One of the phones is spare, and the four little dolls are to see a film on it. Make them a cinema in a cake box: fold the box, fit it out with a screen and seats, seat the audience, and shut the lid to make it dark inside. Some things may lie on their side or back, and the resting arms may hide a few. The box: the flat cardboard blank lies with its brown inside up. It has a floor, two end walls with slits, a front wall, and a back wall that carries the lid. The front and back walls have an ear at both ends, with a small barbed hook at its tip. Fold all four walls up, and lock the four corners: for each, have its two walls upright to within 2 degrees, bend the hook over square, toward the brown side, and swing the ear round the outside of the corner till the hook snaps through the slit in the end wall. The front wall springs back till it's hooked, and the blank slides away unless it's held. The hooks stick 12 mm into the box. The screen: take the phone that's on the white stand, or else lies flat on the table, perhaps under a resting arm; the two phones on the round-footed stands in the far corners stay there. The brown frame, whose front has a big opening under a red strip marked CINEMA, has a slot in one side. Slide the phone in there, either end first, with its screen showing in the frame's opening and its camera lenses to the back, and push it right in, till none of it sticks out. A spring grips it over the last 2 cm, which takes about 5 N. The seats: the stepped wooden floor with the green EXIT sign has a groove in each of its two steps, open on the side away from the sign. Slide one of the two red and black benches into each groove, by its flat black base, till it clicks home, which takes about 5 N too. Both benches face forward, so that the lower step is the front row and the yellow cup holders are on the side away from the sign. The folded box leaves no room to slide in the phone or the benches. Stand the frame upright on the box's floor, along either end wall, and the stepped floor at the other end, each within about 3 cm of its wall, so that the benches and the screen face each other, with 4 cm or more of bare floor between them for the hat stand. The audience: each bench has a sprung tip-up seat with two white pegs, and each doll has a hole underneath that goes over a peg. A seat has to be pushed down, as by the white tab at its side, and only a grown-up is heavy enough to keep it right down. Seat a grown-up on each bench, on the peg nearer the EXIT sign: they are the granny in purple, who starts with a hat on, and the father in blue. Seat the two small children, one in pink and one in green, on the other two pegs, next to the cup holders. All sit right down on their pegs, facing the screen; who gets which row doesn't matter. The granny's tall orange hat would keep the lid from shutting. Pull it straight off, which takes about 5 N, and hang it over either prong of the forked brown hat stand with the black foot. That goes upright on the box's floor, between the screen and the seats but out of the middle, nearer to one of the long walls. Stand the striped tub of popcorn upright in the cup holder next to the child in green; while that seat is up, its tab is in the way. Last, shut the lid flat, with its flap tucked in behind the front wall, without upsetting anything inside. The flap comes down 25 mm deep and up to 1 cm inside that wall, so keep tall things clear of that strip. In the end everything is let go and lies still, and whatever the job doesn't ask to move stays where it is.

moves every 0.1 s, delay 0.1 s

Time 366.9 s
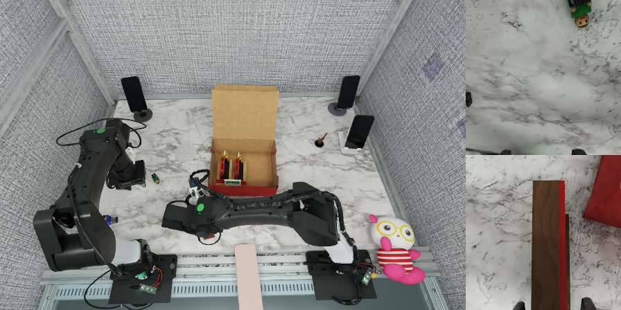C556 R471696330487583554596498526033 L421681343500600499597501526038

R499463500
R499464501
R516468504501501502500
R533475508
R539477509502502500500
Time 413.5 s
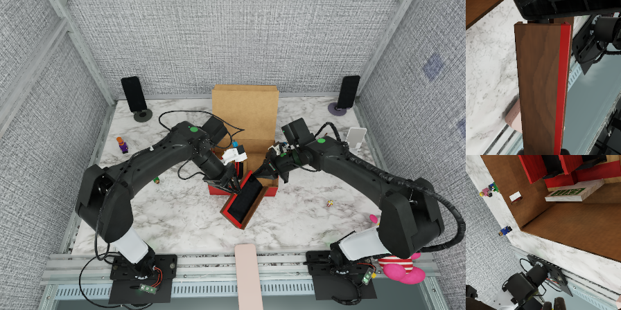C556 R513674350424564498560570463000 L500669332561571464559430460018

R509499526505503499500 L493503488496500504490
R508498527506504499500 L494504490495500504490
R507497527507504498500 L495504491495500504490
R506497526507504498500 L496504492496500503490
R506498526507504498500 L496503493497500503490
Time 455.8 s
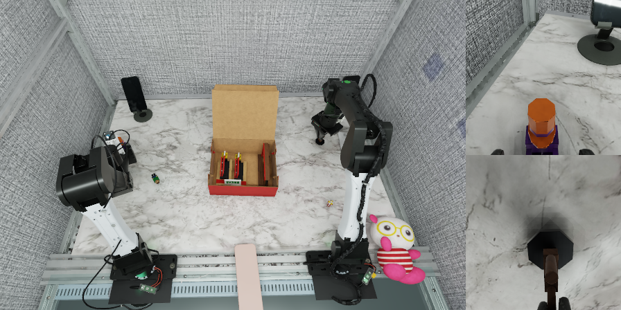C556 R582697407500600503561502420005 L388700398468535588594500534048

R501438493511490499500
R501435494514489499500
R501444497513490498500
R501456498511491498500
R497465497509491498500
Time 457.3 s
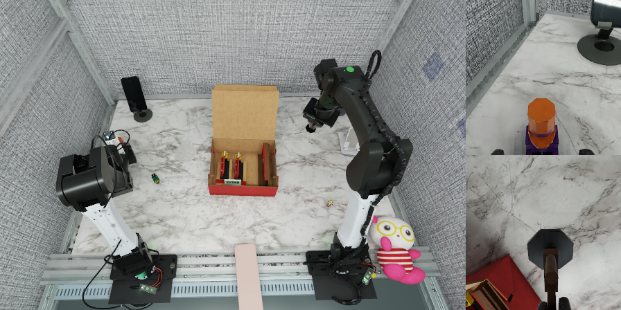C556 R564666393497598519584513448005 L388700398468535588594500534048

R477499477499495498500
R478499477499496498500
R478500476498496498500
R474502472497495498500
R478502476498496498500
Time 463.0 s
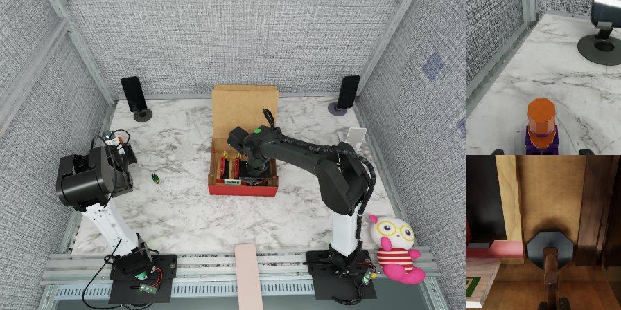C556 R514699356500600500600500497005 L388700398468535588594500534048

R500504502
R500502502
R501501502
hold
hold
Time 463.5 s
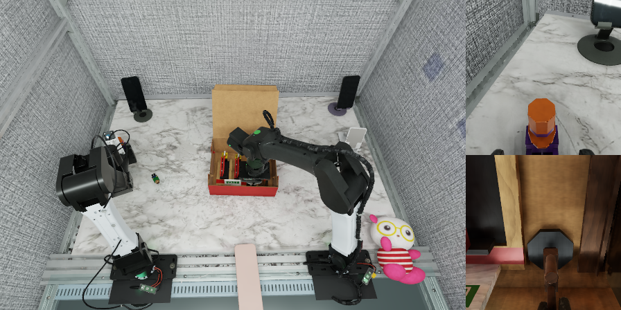C556 R514700356500600501600500497005 L388700398468535588594500534048

hold
hold
R501500500499501500514
R500500500499501500512
R500500500500501500508
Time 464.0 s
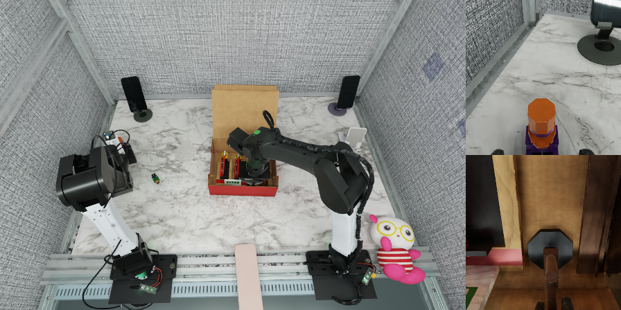C556 R514701356500600501600500497013 L388700398468535588594500534048

hold
hold
hold
R500485500
R501471500
R500458500
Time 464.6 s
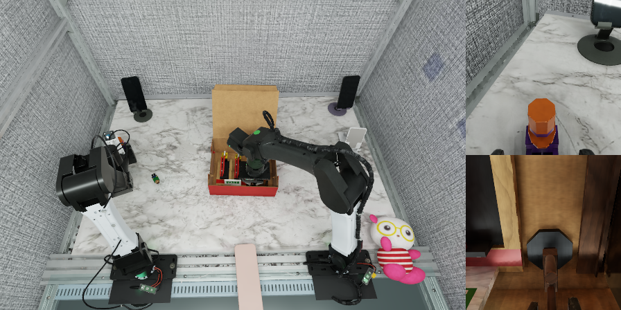C556 R514699356501600500600499496017 L388700398468535588594500534048

R500449500
R502460498
R504473496
R506483495
R504485497
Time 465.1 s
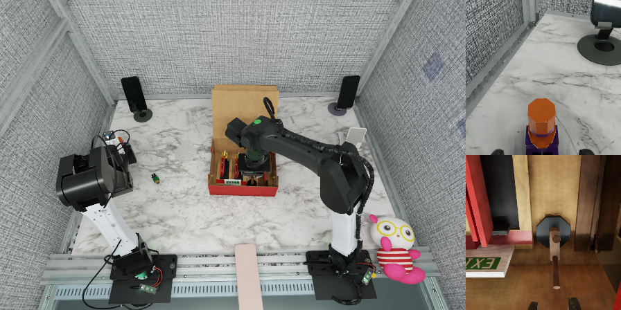C556 R513691357501600500600499496017 L388700398468535588594500534048

R501485498
R500485499
R499486500
R499488501
R499493501
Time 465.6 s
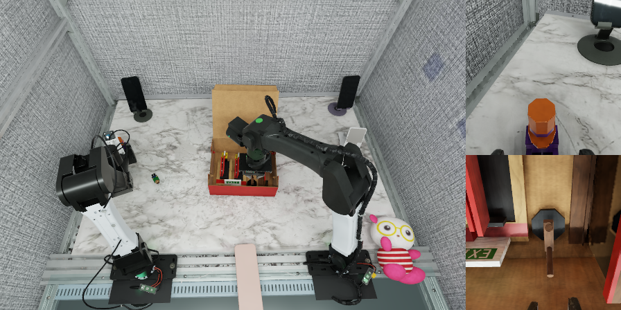C556 R514688356500600500600500496017 L388700398468535588594500534048

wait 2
R500502500
R500502501
R500502501
R499502500
R499502500
R500502500
R500502501
R500502501
L499506504
L497511508500499500500
L496515510
L496514510
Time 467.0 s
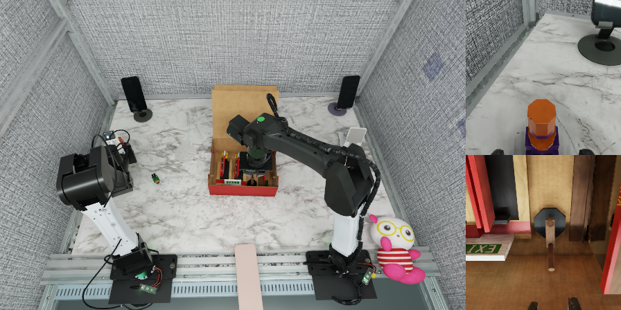C556 R514686356499600501600501496017 L387702399468536588594500534048

L497511508501499500500
L497508509
L498508509502499501500
L498509509
L499509508
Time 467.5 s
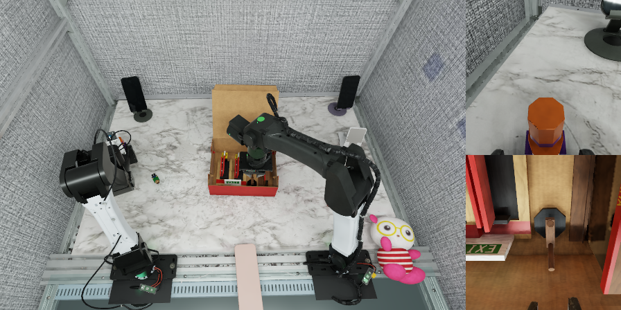C556 R514686356499600501600501496017 L386706401467536587594501535048

L498507507501499500500
L499507506
L500506505
L500506504
L500505503
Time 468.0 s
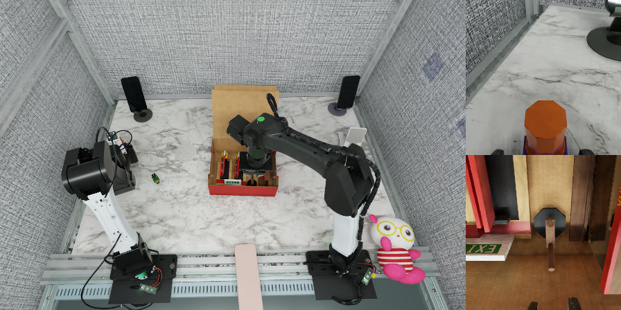C556 R514686356500600501600501496017 L386707402466535587593501536048

L500505503
L500504503501500500490
L500504503501500500490
L501504502500500500494
L501502502
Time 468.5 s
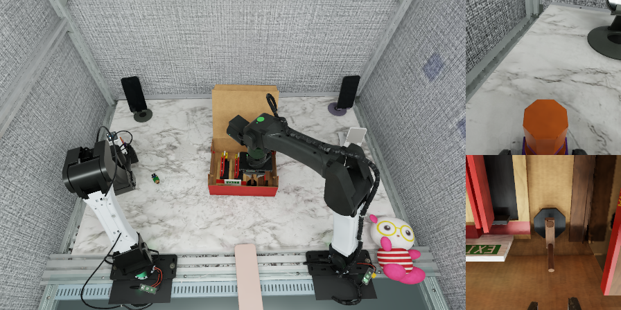C556 R514687356500600501600500496017 L386708403466535587593501536039

hold
hold
L500501499500500500491
L500501499500500500491
L500501499500500500495
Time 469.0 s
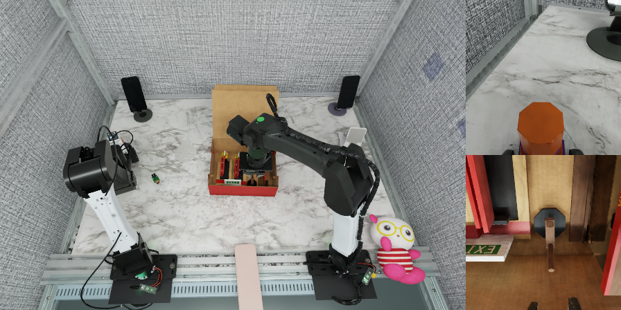C556 R514687356500600501600500496017 L386708403466534588593501536033

hold
hold
hold
L500501499499500500469
L500501499499500500469
L500501499499500500474
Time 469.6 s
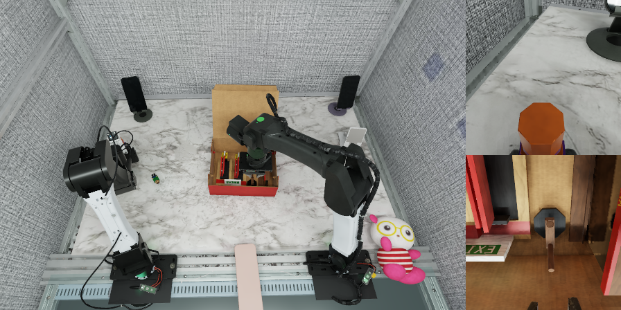C556 R514687356500600501600500496017 L386708403466534588593501536027

L500501499499500500474
L500501499500500499474
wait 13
R498497494501493504519 L501486499
R496494488502487509519 L501471499
R496492488502488509511 L501471499
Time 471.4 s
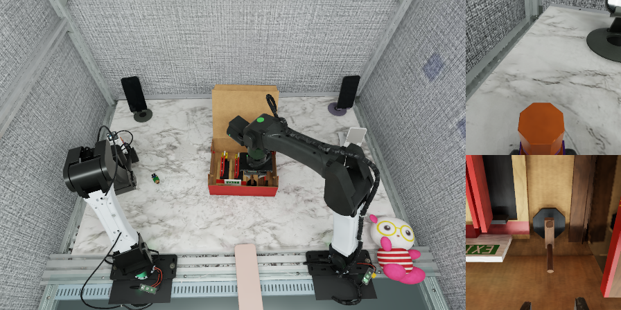C556 R515688356500600500600500499030 L386708403466535587593500536027

R492480488505485514500 L509463495495503502490
R487475487507482518500 L517464489489507504490
R489479488506485515500 L517474489489507503490
R487480486506483516500 L523477487487510504490
R485482486507481517500 L528487483482513504490
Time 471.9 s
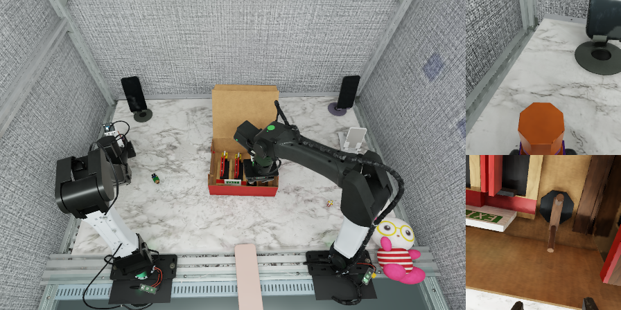C556 R515686351489599504598510517035 L389694400469541586595504532027

R486484481508479518500 L535487478478517504490
R484481480510477520500 L538479477479519504490
R482481481512477522500 L538477477480521504490
R481482482513477522500 L538477478480522503490
R480483483514477522500 L539481477481523503490
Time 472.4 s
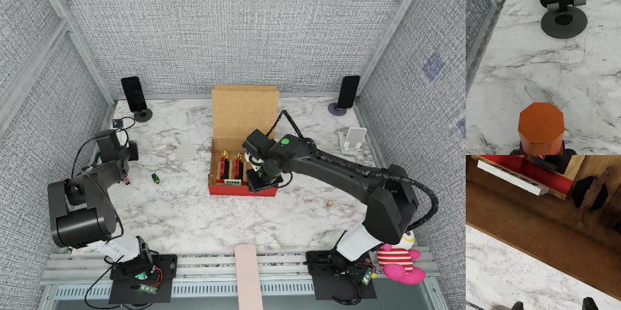C556 R515685343474596507589521540035 L400689391481558579598513514027

R479483483515477522500 L540483475481524502490
R478483483516477522500 L542485472482525501490
R478482483516477522500 L543486471483526500490
R477482484517478523500 L544487470485527499490
R478482484518478523500 L545489470487527499490
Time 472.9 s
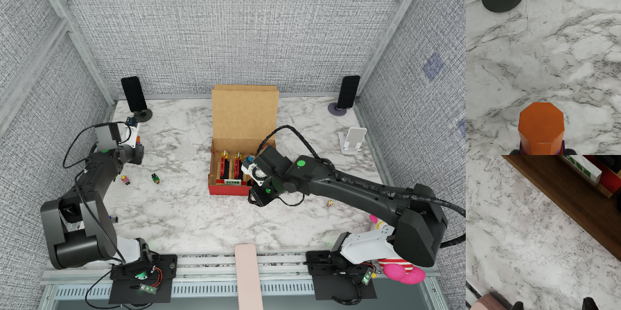C556 R513686334455588512570526567035 L414684380501576565597515481027

R478482483519479523500 L545490469488528498490
R477481484520479523500 L546491468490528497490
R477481485521480523500 L546489469491528495490
R477482485522481523500 L546488469493528494490
R477483486523482523500 L546487469494529493490
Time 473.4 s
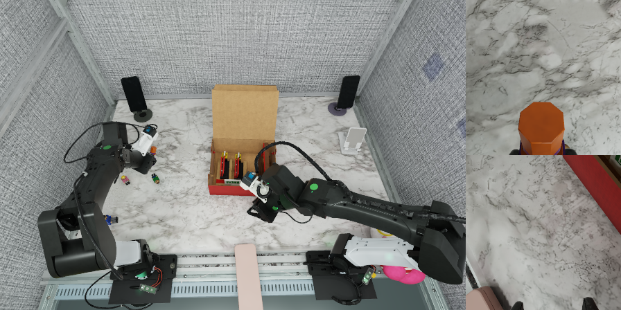C556 R511689326439578515547520586035 L428685369521585549587507451027

R478483487524483524500 L547487469495529492490
R478482489525484524500 L547487468496529491490
R478481490526486525500 L548487468497529490490
R479475496520490521500 L547486467498529488490
R480470502515495518500 L547486466498528487490
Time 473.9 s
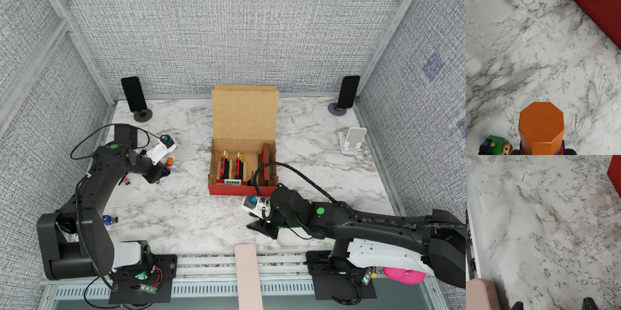C556 R510695319426565517526505596035 L443685358540586532566497425027

R481466507510498516500 L547488465499528486490
R484470505507498514500 L547490464499528485490
R488474503505499512500 L547495463500527483490
R489476502504499510500 L545500462499527482490
R491480501503499509500 L544503462500526481490
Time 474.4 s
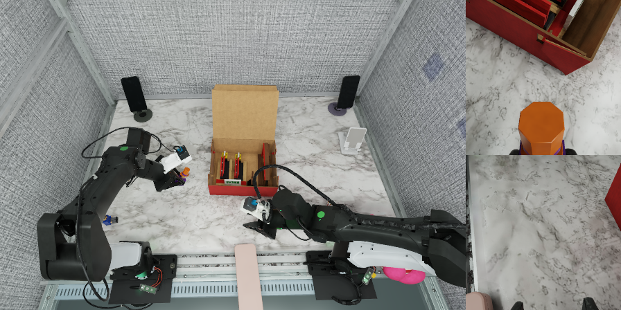C556 R507690321421558520525500597035 L457685348558580515539489409027

R493486501502499506500 L543503466502525480490
R495492500501499504500 L542507468503524478490
R497495499 L541509471504524477490
R499498499 L541511473505523476490
R499499498 L541510475507522475490
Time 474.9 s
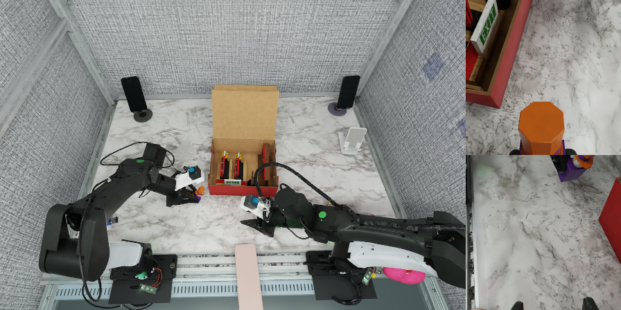C556 R505687321418553522525499597035 L470693336574568497510485402027

L540508475508520474490
L539507477509519473490
L529499486507514478490
L526497488507512478490
L525495490507511478490
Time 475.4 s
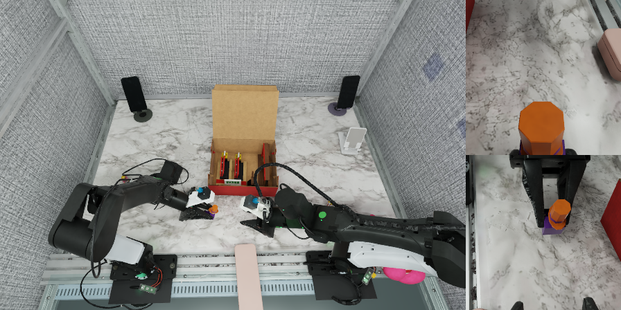C556 R505687321418553521524499597035 L480702328583553485489490401027

L524499485505511479490
L519496487503509483490
L514495493502506486490
L510495496501504488490
L508499493499504490490
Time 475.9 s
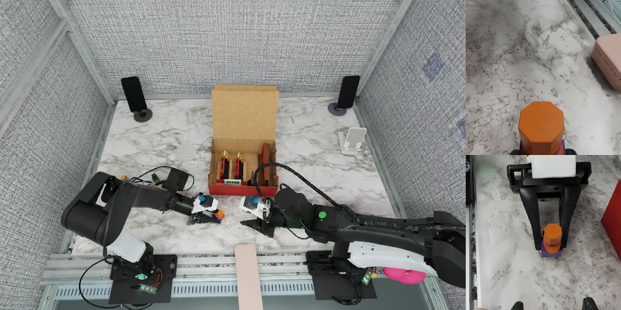C556 R505687321418553521524499597035 L486706326589542482480501402027

L506499491498504491490
L506497492498504492490
L505497493497504493490
L504499492497504494490
L503501491496504495490
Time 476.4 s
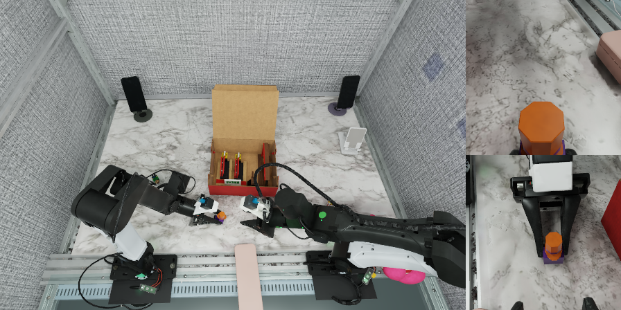C556 R505687321418553521524499597035 L487708326590539482479503402027

L502501491496503496490
L501501491496503497490
L500501491495502498490
L500501491495502499490
L499501491495502499490
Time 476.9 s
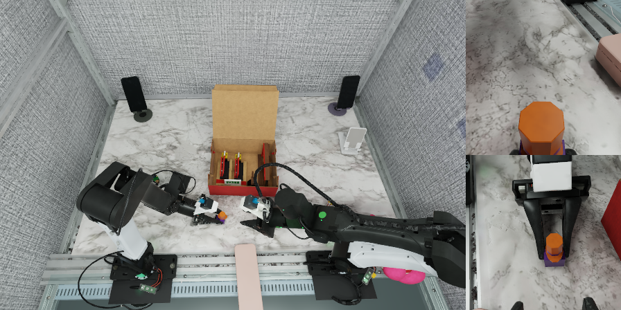C556 R505687321418553521524499597035 L488708326591536481478504402027

L499501491495502500490
L499501491495502500490
L499501492495502500490
L499501493496502500490
L499501495
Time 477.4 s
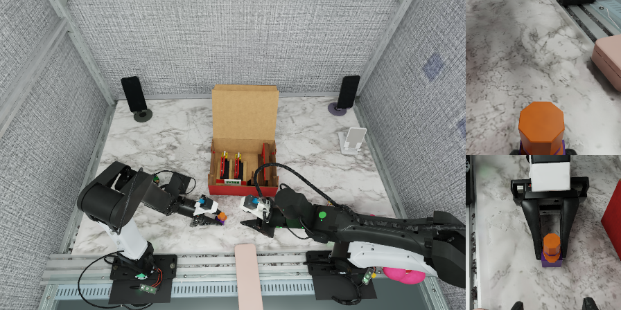C556 R505687321418553521524499597035 L487708324591535479477501403027

L500500498
hold
hold
hold
R490507502
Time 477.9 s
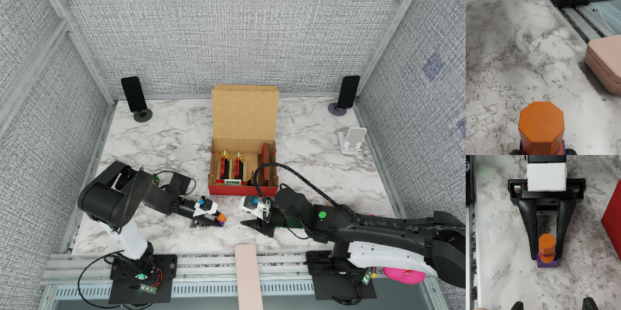C556 R505687321418553521524499597035 L487708323591534477476500403027

R480513503
R471518505
R469513508501502503500
R475500510502504506500
R477495511502504508500
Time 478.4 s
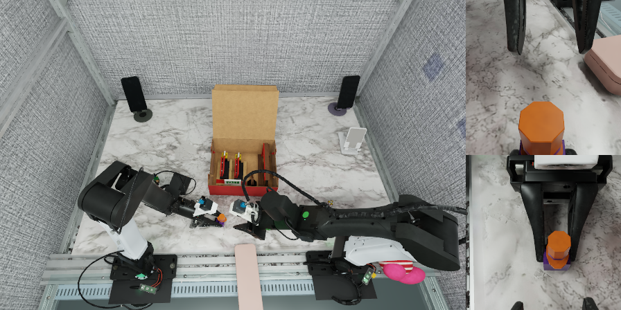C556 R499696320421559517521500598035 L487708323591534477476500403027

R479495510502504507500
R481500509501503505500
R484502508501503504500
R487501508501503504500
R488500507501503504500
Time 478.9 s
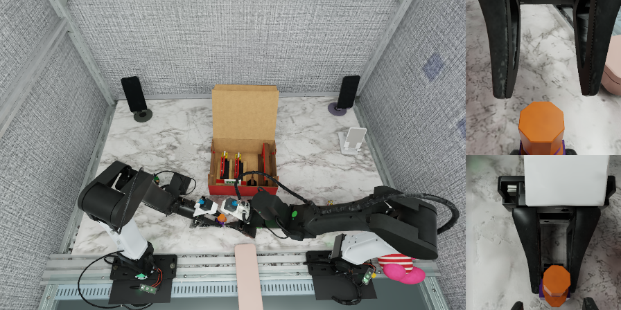C556 R492697322419556518522500598035 L487708323591534477476500403027

R489501506501503504500
R490500506501503503500
R491501506501503503500
R491501506501503503500
R494501505501502502500
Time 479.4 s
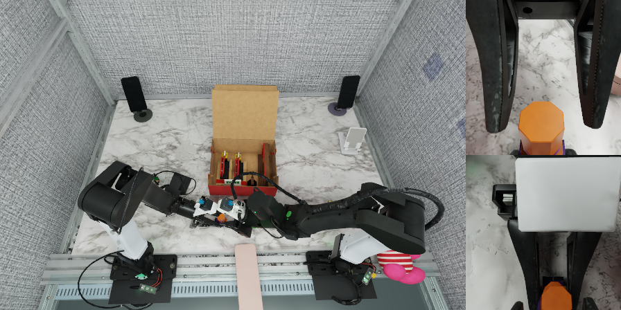C556 R488698324418554519523500597035 L487708323591534477476500403027

R496501504
R497499504500502502492
R498499504500502502492
R498500504500502502493
R499500504
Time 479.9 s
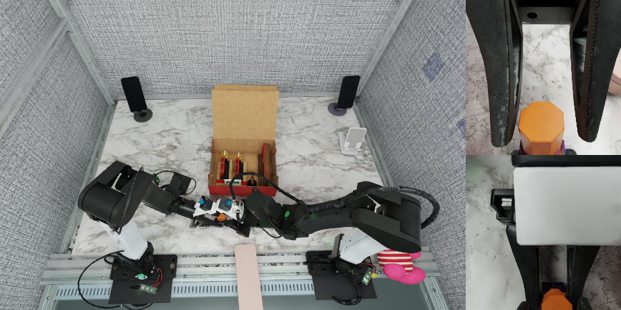C556 R488698324418554519522500597028 L487708323591534477476499403027

R499501504
R500500503
R501501502
R502502501
R502502501500501499494
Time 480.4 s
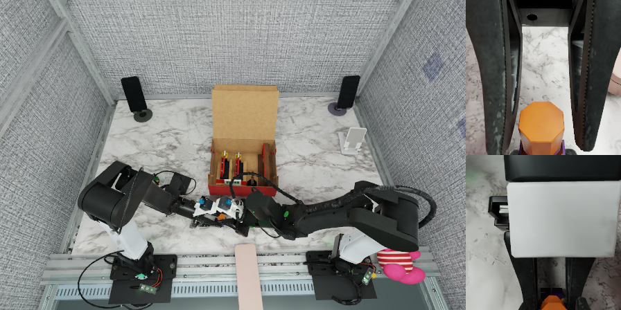C556 R487698324417552520523500597027 L487708323591534477476499403027

R502503500500501499494
R502503500
R502503499
R502503499
R502503499
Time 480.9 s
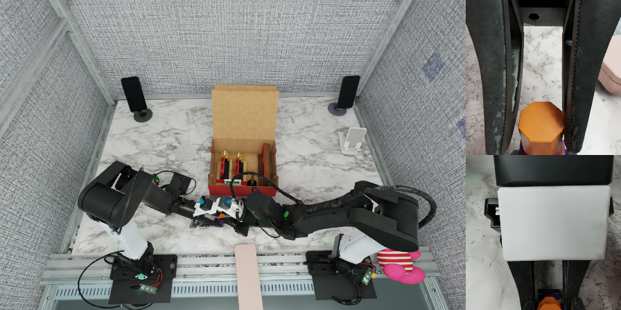C556 R487698325417552521525500597022 L487708323591535477476500403027

R502503499500500499492
R502503499500499499492
R502503499500499499488
R502503499500500499489
R502503499500500499493
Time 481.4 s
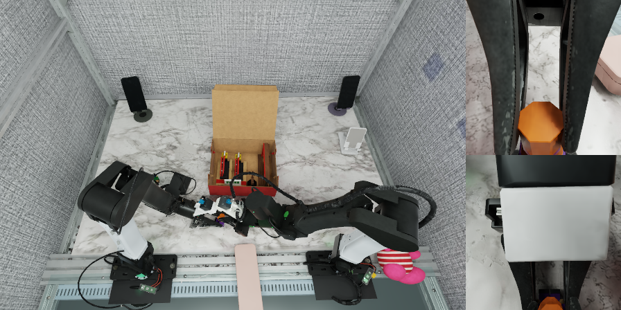C556 R487698325417552521525500597017 L487708323591535477476500403027

R502503499500500499493
R502503499500500499493
R502503499
R502503499
R501503499
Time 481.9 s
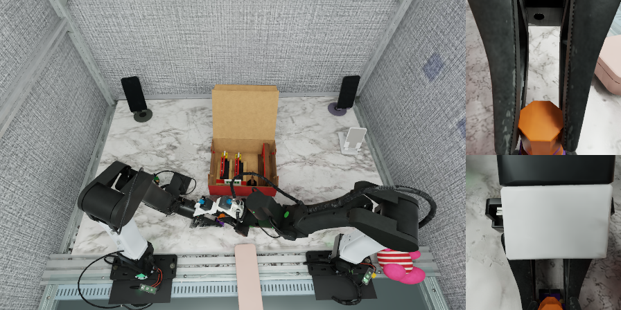C556 R487698325417552521525500597017 L488708323591535477476500403027

R501503499
R501503499
R501502499
R501502499
R501502499
R501502499
R501502499
R501502499
R501502500
R501498500 L500500500
R502494500 L500501500
R502490500
R501487500
R500483501 L499502499
R499479501 L498502499
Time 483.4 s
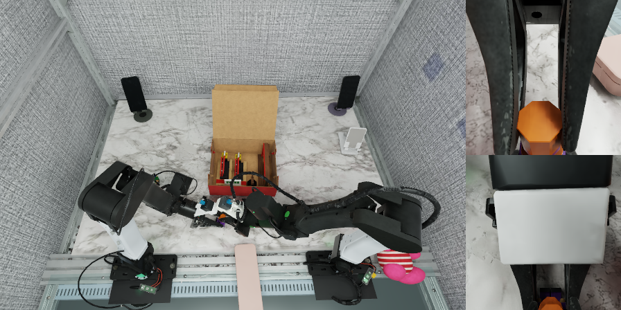C556 R488698324418554521525500597017 L488708323591535477475502403027

R499477501 L497503499
R498476501 L496504499497498501490
R498475502501500503490 L495506499496498502490
R497474502501500504490 L494508499496497503490
R497473502501499504490 L494510499496497504490
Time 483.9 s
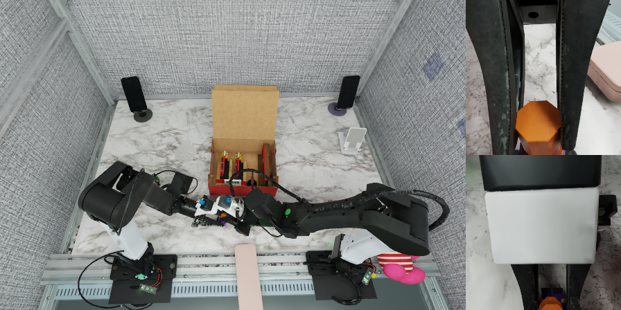C556 R488696324420556521525500597017 L489706323592531476473505404027

R497472502501499505490 L493511499495497505490
R497474502501499505490 L493512499495496506490
R496475501501499506490 L492513499495496507490
R496476500501499506490 L492514499495496507490
R495476500501499506490 L492514498495496507490
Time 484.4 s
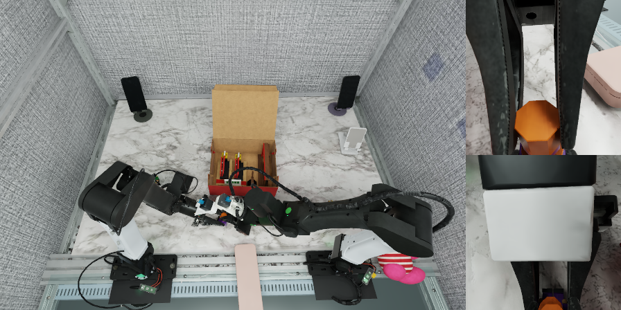C556 R489695324421557521525500597017 L490705323592529475472506404027

R496476501501499506490 L492514498494496507490
R496476502502499506490 L492514499494496507490
R496476502502499506490 L492514499494496507490
R496476501501499506490 L492515499494495507490
R496476502501499506490 L492515499495495507490
R495476501501499506490 L492515499495495507490
R495476501501499506490 L491515498495496507490
R495477500501499506490 L491515498495496507490
R495477501501499506490 L491515498494496507490
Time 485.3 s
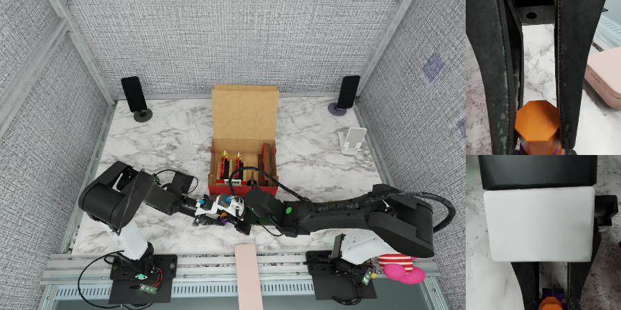C556 R489694324421558521525500597017 L490705323592529475472506404027

R500500500500500500490 L500500500500500500490
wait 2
R500498500
R500497500
R500498500
R499491500500500502490 L497502500498499501490
R498484501500499503490 L495505500497498502490
R498484501501499503490 L495505500497498502490
R498479501501499504490 L494507500496497503490
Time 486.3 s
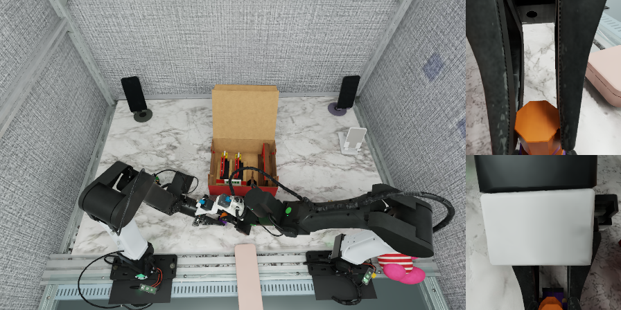C556 R489695324421558521526500597017 L490705324592530475472507404027

R497475500501499505490 L493509500496497504490
R497473501501499505490 L492511500495496505490
R496475501501499505490 L491513500495496506490
R496474501501499506490 L490515499495495507490
R495472501501499507490 L489517499494494508490
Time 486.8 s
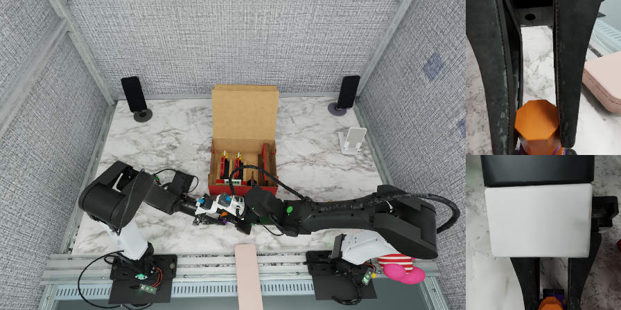C556 R489693324421558521526500597017 L491704323593527473471507405027

R495469501501499507490 L488519499494494509490
R494467501502499508490 L487520499493493510490
R494466501502498508490 L487522499493493511490
R494467502502499508490 L487523500493493511490
R494468502502499508490 L487523500493493511490
